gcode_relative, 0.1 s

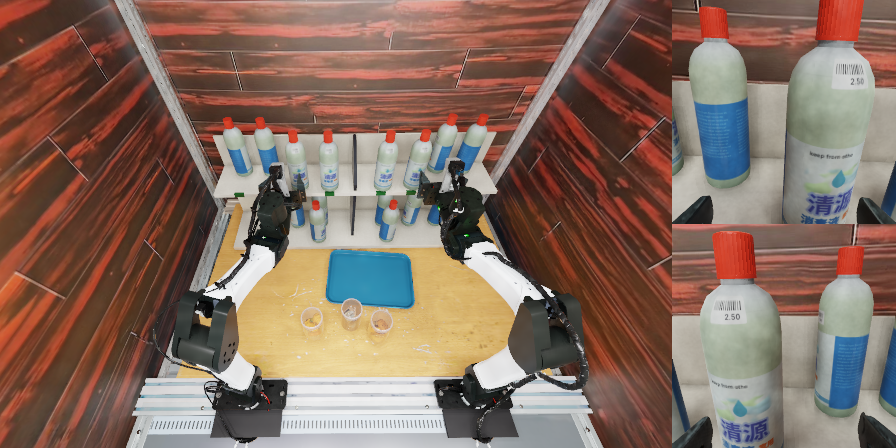R 509 -227 371, 99 8 7, 8 -100 -1, 80. L 508 217 361, 100 1 7, 0 -100 3, 80. Camera -107 63 902, 63 1 -78, 0 -100 -1

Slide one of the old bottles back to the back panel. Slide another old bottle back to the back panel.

T1 G91 G1 X0.8 Y3.3 Z0.3 A0.0 B0.0 C0.0 S80.9
T2 G91 G1 X0.5 Y-2.9 Z0.7 A-0.1 B-0.2 C0.2 S80.6
